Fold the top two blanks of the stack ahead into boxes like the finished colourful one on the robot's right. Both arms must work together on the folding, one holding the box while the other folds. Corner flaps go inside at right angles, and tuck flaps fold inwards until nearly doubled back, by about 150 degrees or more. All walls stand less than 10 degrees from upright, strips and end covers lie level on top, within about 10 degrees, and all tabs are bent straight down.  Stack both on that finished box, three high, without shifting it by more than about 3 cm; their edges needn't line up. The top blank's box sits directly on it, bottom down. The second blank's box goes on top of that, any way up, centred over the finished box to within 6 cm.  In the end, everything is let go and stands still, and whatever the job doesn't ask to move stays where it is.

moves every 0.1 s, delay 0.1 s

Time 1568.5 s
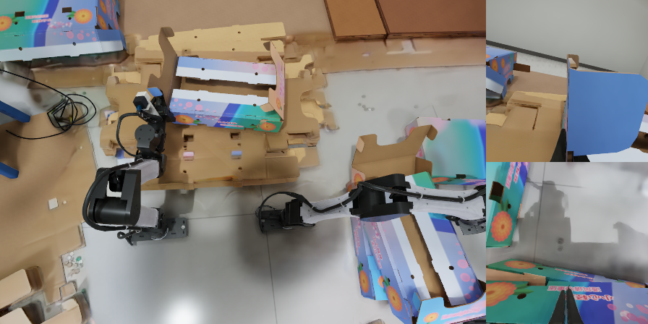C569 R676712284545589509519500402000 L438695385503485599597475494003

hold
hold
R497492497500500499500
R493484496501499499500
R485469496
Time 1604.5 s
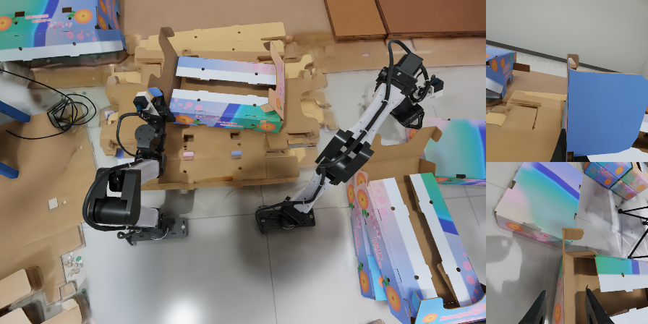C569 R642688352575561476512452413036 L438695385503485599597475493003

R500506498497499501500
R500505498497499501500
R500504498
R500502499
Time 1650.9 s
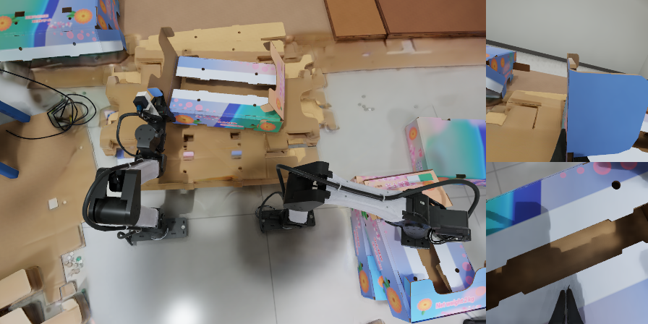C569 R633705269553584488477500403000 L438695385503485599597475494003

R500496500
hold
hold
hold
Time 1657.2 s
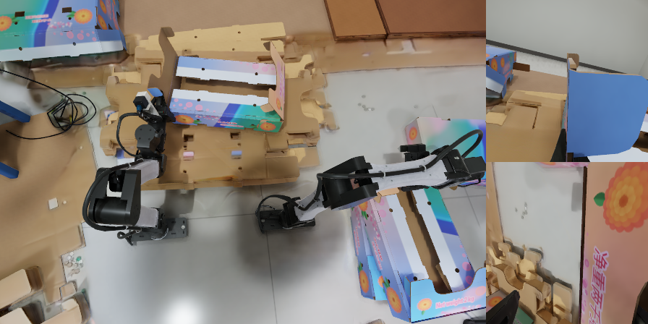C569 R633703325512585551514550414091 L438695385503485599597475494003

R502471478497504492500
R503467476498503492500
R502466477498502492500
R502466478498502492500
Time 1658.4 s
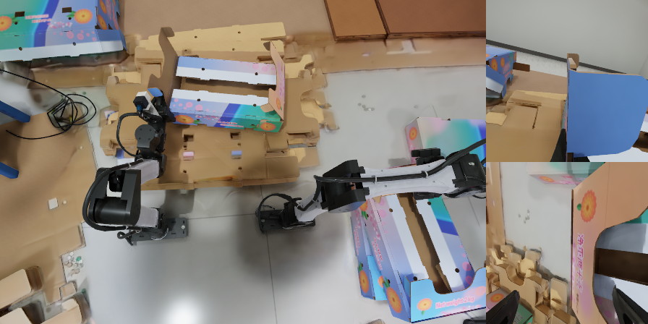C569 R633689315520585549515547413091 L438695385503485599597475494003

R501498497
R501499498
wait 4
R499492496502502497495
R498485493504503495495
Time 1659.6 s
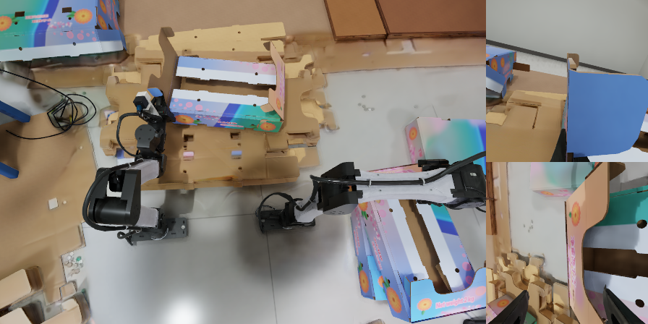C569 R634683308531579552510552415068 L438695385503485599597475494003

R519494496521510487481
R523516496522510493488
R521531498522509497485
R516536498521508498491
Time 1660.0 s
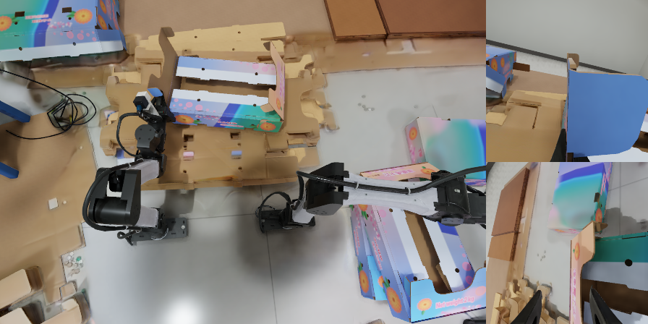C569 R645680303555560559515562423043 L438695385503485599597475494003

R505530502518506500491
R497524504516505502495
R497515511512502503500
R500509515508501503500
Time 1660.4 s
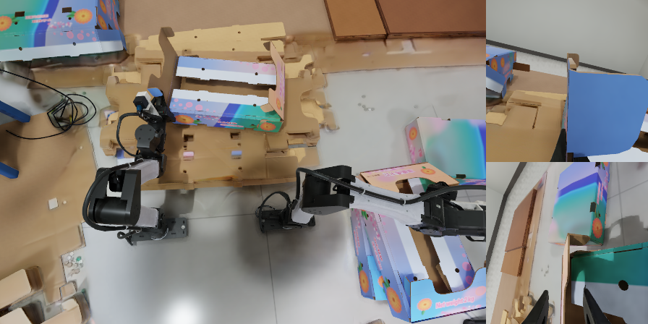C569 R651691301562549562512572431032 L438695385503485599597475494003

R504508519505500502500
R506512521504499503500
R508518521503500505500
R510523518503501505500
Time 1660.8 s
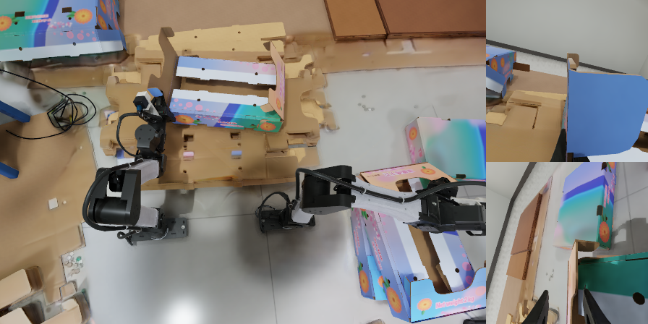C569 R654691305563544563514574434032 L438695385503485599597475494003

R511525518502501506500
R510526517502501506500
R506521513501501506500
R501517508501501505500
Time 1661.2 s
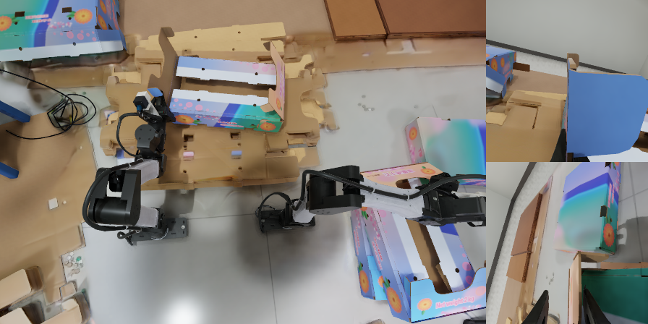C569 R658694310563544564513575435032 L438695385503485599597475494003

R498513505501501504500
R497512505501500504500
R497512505501500504500
R497511506501500504500
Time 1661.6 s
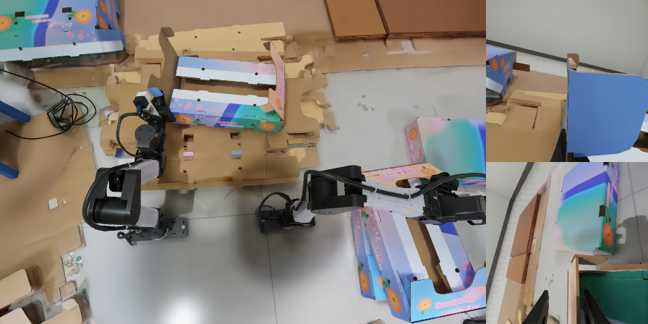C569 R659695310563545563512575435032 L438695385503485599597475494003

R498510505501500503500
R499507503
R500504501
hold
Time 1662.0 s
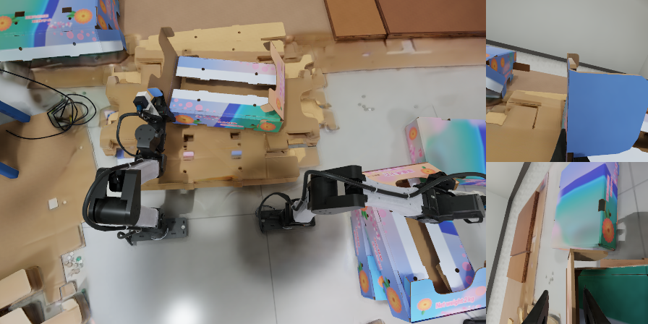C569 R658698312562546563510576435032 L438695385503485599597475494003

hold
hold
hold
R500501500501500500487
R500502500502500500487
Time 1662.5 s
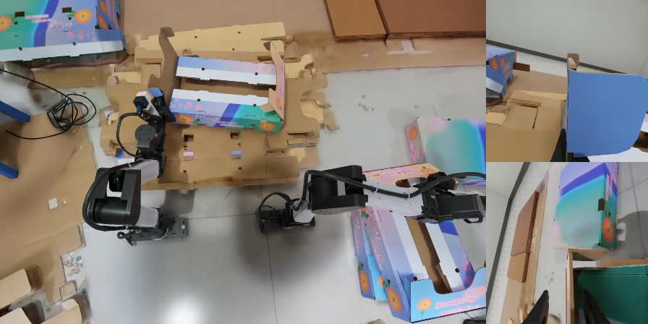C569 R658698312562546563509576435028 L438695385503485599597475494003

R499502500502499501488
R499500500502499501494
hold
R499498500
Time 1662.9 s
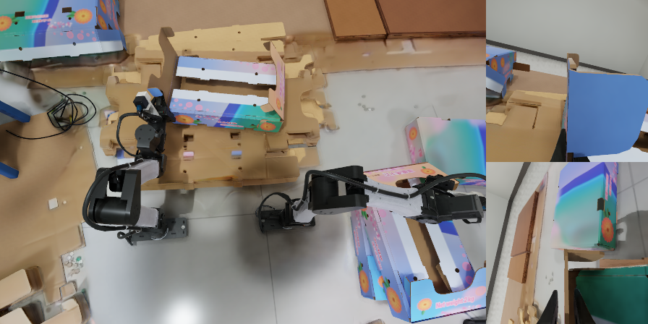C569 R659699312562546564509576436014 L438695385503485599597475494003

R499497500
R499498500
R499498500501500500495
R499498500500500500495
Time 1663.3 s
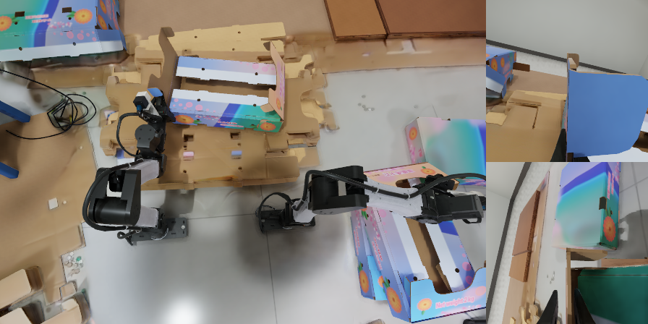C569 R658699312561546565509577437012 L438695385503485599597475494003

hold
hold
hold
hold
hold
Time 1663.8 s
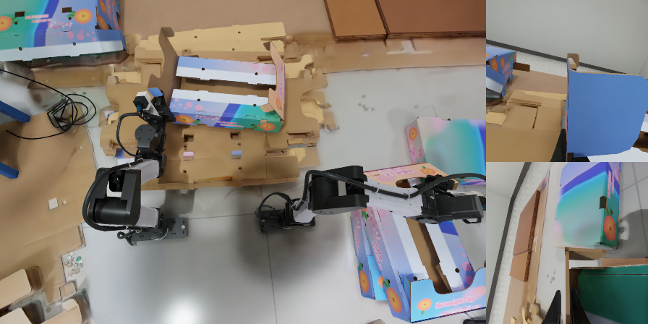C569 R658699312561546565509577437008 L438695385503485599597475494003

hold
R500498499
R501498499
R501498500
R500498500
R500498500
R501498500
R501498500
R501498499
R501498499500500499492
R500498500500500499492
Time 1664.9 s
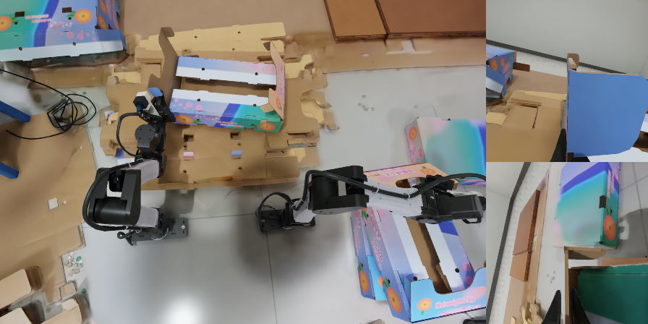C569 R658699312561546565509577437005 L438695385503485599597475494003

hold
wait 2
R500497501498500500498
R500496503496500499498
R500494503494501499498
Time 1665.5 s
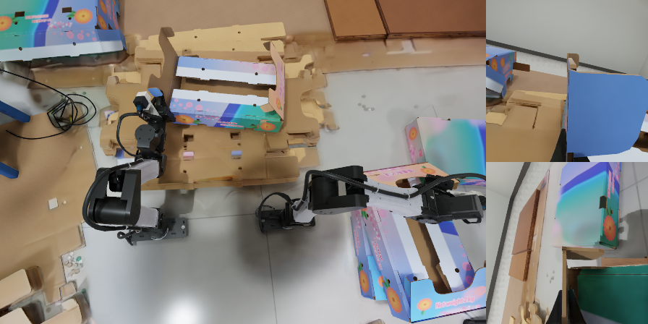C569 R658699312561546565510576436003 L438695385503485599597475494003

R500495503492501498498
R500492506487502497498
R499489509483502496498
R498488510479502495498
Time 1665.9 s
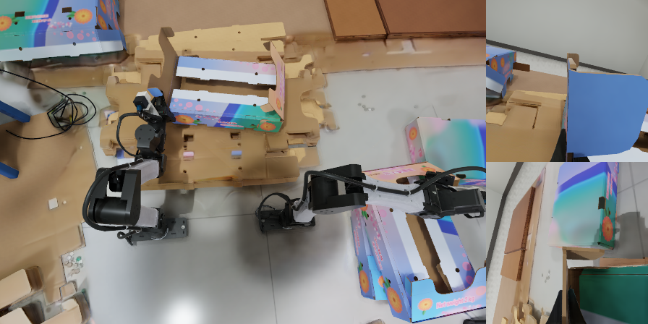C569 R658698314561551561511571430003 L438695385503485599597475494003

R499487509478502495498
R500488509477502494498
R500489509477503494498
R500490509476503494498
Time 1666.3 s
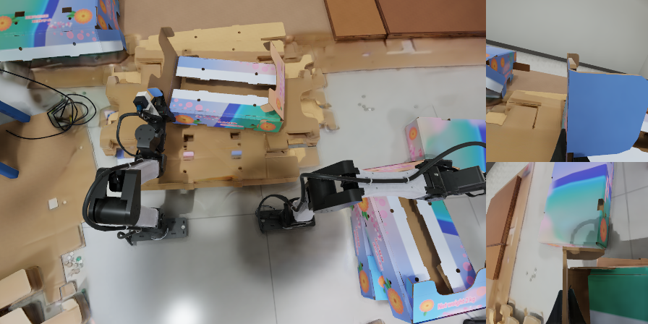C569 R657696320561561550514554417003 L438695385503485599597475494003

R500490509476503494498
R500491509476503494498
R500494509476503494498
R501498510476503495498
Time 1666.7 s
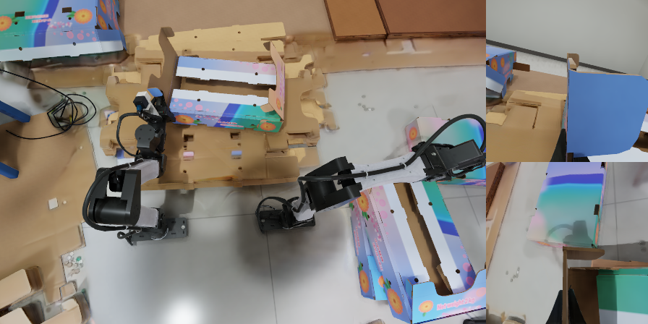C569 R655692325565568535516533407003 L438695385503485599597475494003

R502501510476503495498
R503505511476503496498
R503507512476503496498
R503507512476503496498
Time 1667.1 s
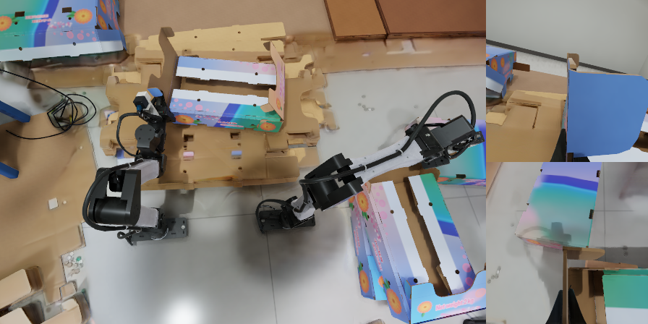C569 R654691331568571520518510402003 L438695385503485599597475494003

R503507512475503496498
R503508513475503496498
R503508513475503496498
R502509513475503496498
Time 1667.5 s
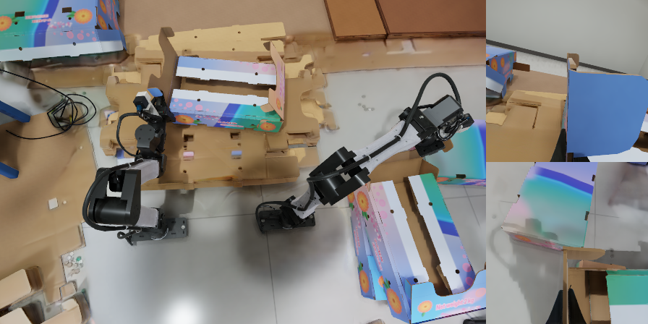C569 R653693337571571504517488402003 L438695385503485599597475494003

R502509513475502495498
R502511513475502495498
R501512513474502495498
R501509510479502496498
